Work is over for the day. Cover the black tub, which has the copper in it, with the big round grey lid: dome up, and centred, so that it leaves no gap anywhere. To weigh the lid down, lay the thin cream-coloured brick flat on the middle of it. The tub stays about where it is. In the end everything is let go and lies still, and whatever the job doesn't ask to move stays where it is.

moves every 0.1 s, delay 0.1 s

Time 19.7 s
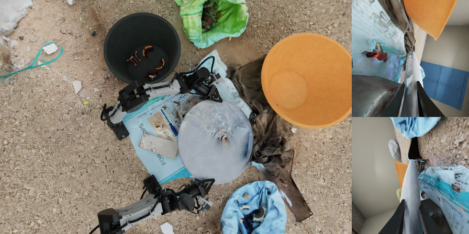C583 R548744203587526542470595503023 L559745298582534453533406490021

R507437502495499473490 L500423487508508474490
R507437502495499473490 L500423487508508475490
R507437502495499474490 L500424487508508475490
R506437502495499474490 L500424487508508475490
R506437502495498474490 L500423487508508475490
R506437502495498474490 L500424487508508475490
R507438502495499474490 L500424487508508475490
R507437501495499474490 L500424487508508475490
R507437501495499474490 L500424487508508475490
R500500500500500500490 L500500500500500500490
R500500500 L500500500
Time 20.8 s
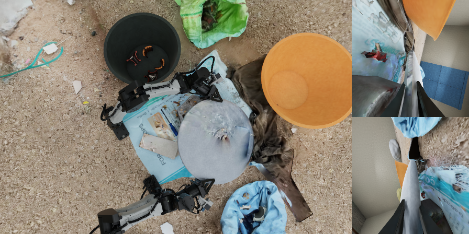C583 R548744203587525542471596503023 L559744298582533453533406490021

hold
R502492499498500496490 L501495499501501497490
R504486499497500492490 L503491498501502495490
R504483499497500491490 L504489498502503493490
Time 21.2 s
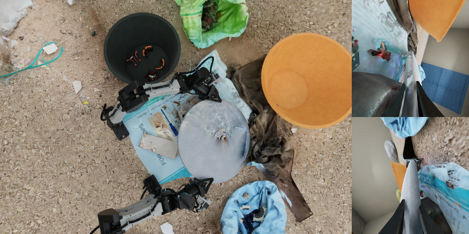C583 R547747203585531543464593505023 L558747299581537454538408492020

R505483499497500491490 L504489498502503493490
R504460503494500484490 L502468500503502486490
R503436507490500477490 L501448503504501479490
R502414511487500471490 L500428505505500471490
R505416507489500471490 L504425501506500471490
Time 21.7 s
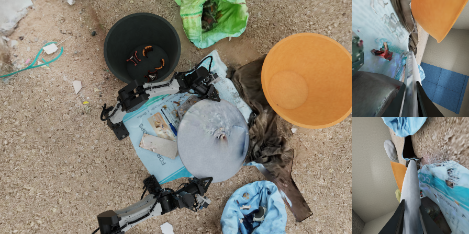C583 R545745205585531542465594502023 L556748301582534454537407496020

R508426502491501472490 L507427497509500473490
R506418502490501469490 L508418495511500470490
R509413505488496467490 L499415498512494467490
R509419504488497470490 L499422497512494470490
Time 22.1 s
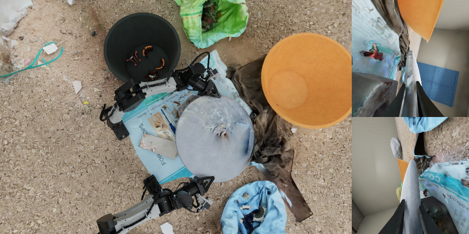C583 R546734207588523543476597499023 L556737303586524454526404499019

R513413505488493467490 L493413498515489467490
R511426501489495470490 L499424495516491470490
R511419507489491471490 L489418498518488471490
R508428506490493472490 L493426497518490473490
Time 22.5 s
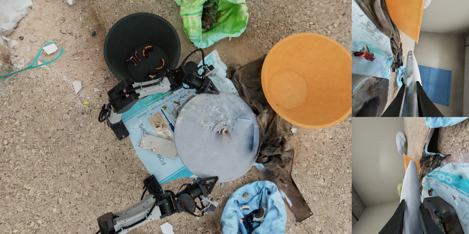C583 R549724209586517549483598496023 L552729305590517461519402502019

R508418511489490472490 L484414500520487473490
R505426508490493472490 L490420497521490473490
R503422517490490473490 L479418505521487475490
R499434513491493475490 L485429502521489477490
